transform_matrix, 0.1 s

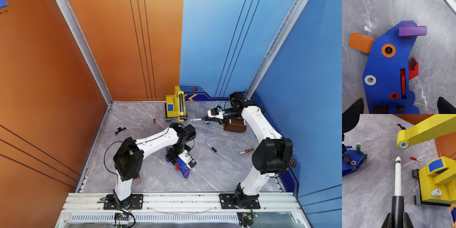R 372 -151 245, 16 84 -52, 91 8 40, 14. L 195 9 100, -14 -8 -99, -67 75 3, 85. Camera -128 55 874, 65 0 -76, 0 -100 0
right matrix: -0.375 0.913 0.161 0.372 0.543 0.076 0.836 -0.151 0.751 0.400 -0.525 0.245; gripper: 0.014
left matrix: -0.733 -0.666 -0.136 0.195 -0.662 0.745 -0.078 0.009 0.153 0.033 -0.988 0.100; gripper: 0.085

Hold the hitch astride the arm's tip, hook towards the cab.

right matrix: -0.375 0.913 0.161 0.372 0.543 0.076 0.836 -0.151 0.752 0.401 -0.524 0.245; gripper: 0.000
left matrix: -0.708 -0.706 0.008 0.228 -0.706 0.708 0.003 0.013 -0.008 -0.004 -1.000 0.097
